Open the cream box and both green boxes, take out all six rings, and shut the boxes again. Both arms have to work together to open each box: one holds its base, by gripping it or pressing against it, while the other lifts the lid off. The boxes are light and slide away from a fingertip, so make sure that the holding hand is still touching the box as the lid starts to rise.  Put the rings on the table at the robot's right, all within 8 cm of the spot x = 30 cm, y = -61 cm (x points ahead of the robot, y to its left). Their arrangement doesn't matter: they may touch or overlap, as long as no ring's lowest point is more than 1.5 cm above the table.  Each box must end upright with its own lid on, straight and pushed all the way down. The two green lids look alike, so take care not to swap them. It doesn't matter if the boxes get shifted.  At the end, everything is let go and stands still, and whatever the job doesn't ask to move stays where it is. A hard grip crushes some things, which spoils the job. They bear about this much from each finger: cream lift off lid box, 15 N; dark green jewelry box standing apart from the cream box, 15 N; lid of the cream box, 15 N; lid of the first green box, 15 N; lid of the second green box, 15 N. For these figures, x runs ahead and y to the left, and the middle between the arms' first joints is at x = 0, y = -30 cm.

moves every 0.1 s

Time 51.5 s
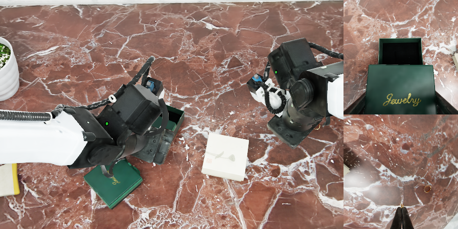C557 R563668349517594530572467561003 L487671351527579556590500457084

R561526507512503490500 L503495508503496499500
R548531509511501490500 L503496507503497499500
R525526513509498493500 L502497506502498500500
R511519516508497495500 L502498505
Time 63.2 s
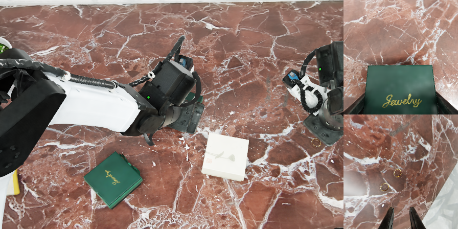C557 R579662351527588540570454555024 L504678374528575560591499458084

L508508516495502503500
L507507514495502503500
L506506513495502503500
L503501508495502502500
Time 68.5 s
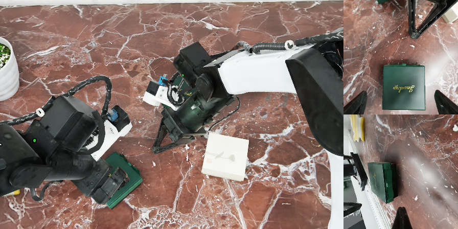C557 R487672340432566467551574543000 L468664329536586537570501429094

R474492498492500513500 L503493497501502497500
R485493498494500509500 L503493497501502497500
R492496496495499505500 L503495497
R494499494495499503500 L502498497
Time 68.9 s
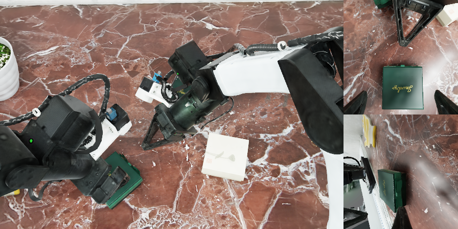C557 R483670341427560467546579541000 L469662329539584537570500428094

R496500494495499503500 L501500497
R496500494495499502500
R497501494496498502500
R498501495497499501500
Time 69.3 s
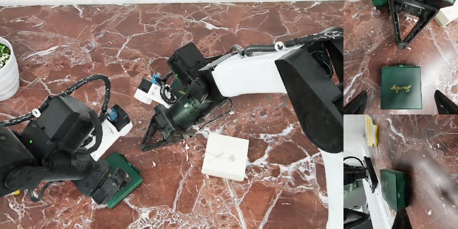C557 R482670340426557464544581538000 L469662328540584537569499428094

R499500497
hold
hold
hold
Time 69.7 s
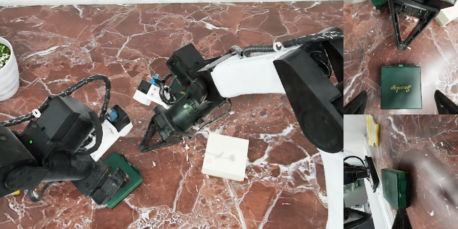C557 R482670340426556464543582538000 L469662328540584537569499428094

R497508497501499499500 L497510498
R494516493 L496521497
R492522491500498499500 L495526496
R492525490 L499523500
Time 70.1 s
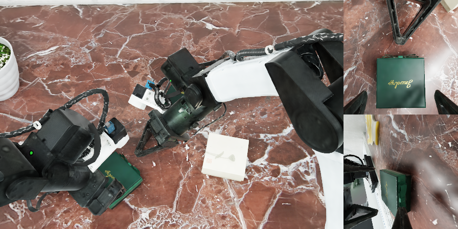C557 R479673338426556462542582539000 L466669325537586535569499428094

R497520493 L504511504502500498500
R501513496 L506503507502500497500
R502507499 L507497508503499497500
R503506500 L505497506502500498500
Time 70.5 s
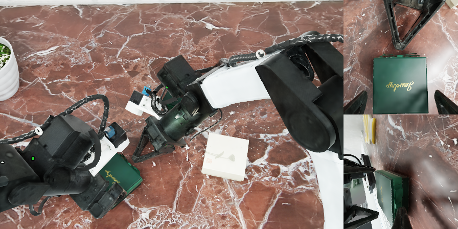C557 R478676337426556462542582539000 L466671325538585535569499427094

R504506499 L504498505
R504506499 L503499504
R504506499 L502499504
R503504500 L502498504
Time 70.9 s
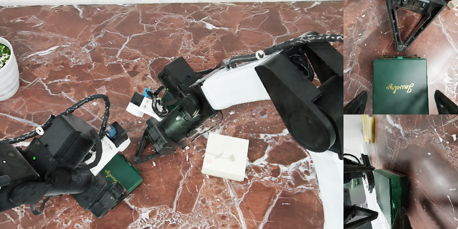C557 R478676336426556461542582538000 L467672326539585535569499427094

R502503501 L502498503
R502502502 L502498502
R501502502 L501498501
R501502501 L501498501
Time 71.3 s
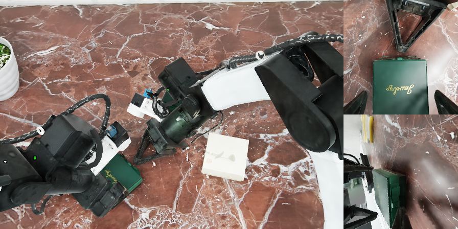C557 R479677336427556462543582538000 L467672326539585536569499427094

L501498501
L501498501
L501498501
L501498501
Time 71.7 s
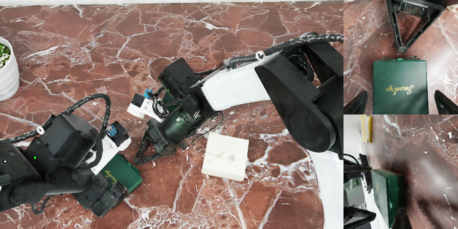C557 R479677336427557462543581539000 L467671326539585536568499427094

hold
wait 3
R499501500 L498503500
R499502499 L497505500
R498505498 L497508500
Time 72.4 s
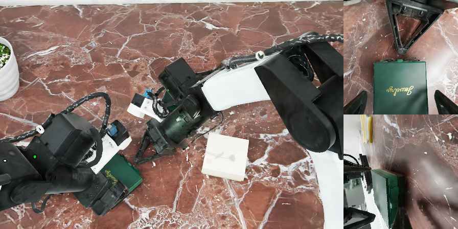C557 R479677336427557462543582539000 L468671327540584536568499427094

R497507497 L497510500
R496509496 L497514498
R495509495 L496517497
R494508494 L496517497
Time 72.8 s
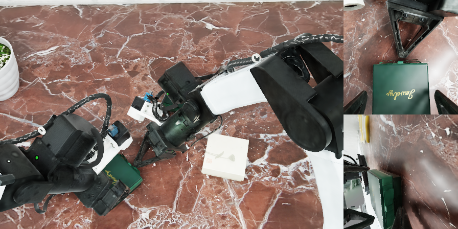C557 R478680336427557462544582538000 L468673327540584536568499427094

R493506494 L496517498
R493504495 L497514498
R492502494 L496512498
R493501494 L496509498
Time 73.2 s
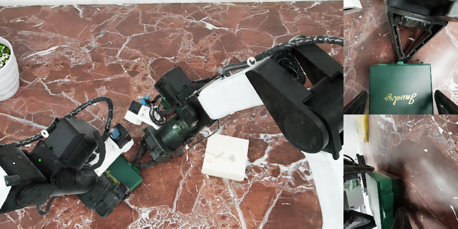C557 R477681334427557462543582538000 L468675327540584536568499427094

R493501494 L495508497
R494500495 L495508496
R495500497 L494509496
R496499498 L494509496
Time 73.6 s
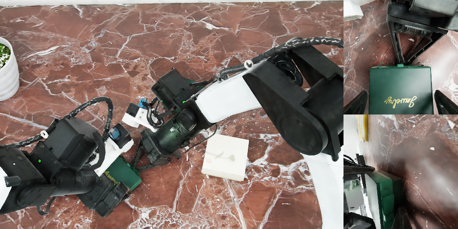C557 R476681333427557462544582538000 L468676327540584536568499427094

R497499498 L495507496
R497499498 L497504498
R497499498
R497499498
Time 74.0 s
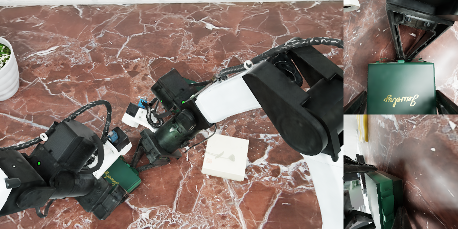C557 R475681333427557462544582538000 L467677327539585536568499427094

R498499498
hold
hold
hold
R499500500 L500500500500499500495
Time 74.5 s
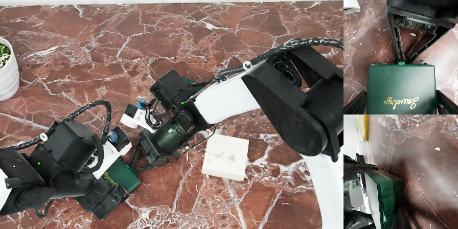C557 R475681332427557462543581538000 L467677327539585536569499427094

R499499499 L500500500500500500495
R498499499 L500500500500500500495
R498500498 L500501500500500500495
L500501500500500500495
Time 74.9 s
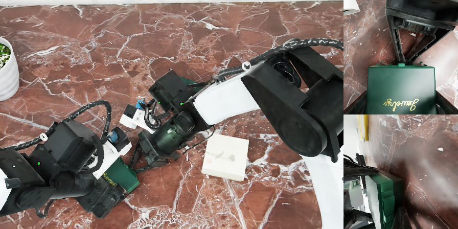C557 R474681332427557462543581538000 L467677327539585536568499427086

L500501500500500500495
hold
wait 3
R499499499
R498499498
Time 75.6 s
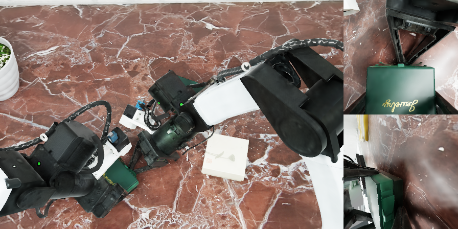C557 R474681332427557462544581538000 L467677327539585536568499427084

R498499498 L500499500
R497499498 L500497500
R498498498 L500495500499500501500
R498498497 L500492500
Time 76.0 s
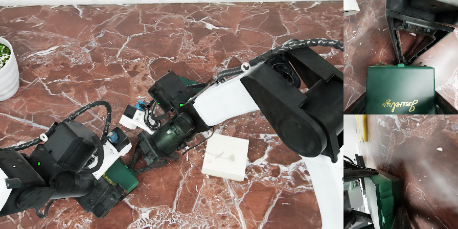C557 R474682332427557463544581538000 L467677327539585536568499427084

R498498498 L500489500498499502500
R499498499 L500486500498500503500
R501498501 L501482501499500501500
R502498503 L502479501501500499500
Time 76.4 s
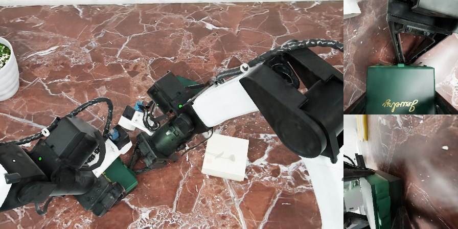C557 R474682331427557462544581538000 L467675326537587534569499427084

R504498505 L502478501502500498500
R506498506 L502478501503499497500
R507496507 L502478502502499498500
R507494508 L502479502
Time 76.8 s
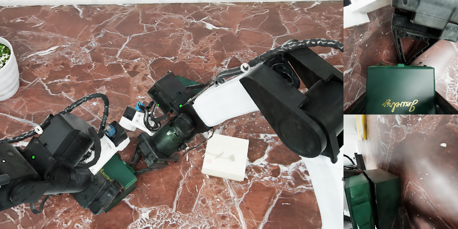C557 R475682331428558462544581538000 L467671326539585536569499427084

R506493508 L502483502
R504493507 L502488500
R502493506 L501491500
R501493506 L501491500
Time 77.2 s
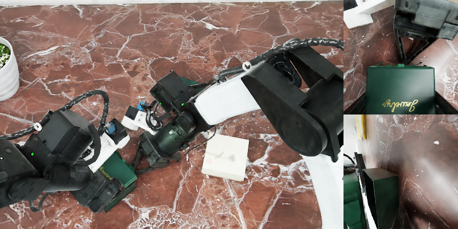C557 R476682332428557461544581538000 L466670326538585535569499427084

R501493506 L502491501
R500493506 L502490501
R499494505 L502491502
R498495502 L502494501
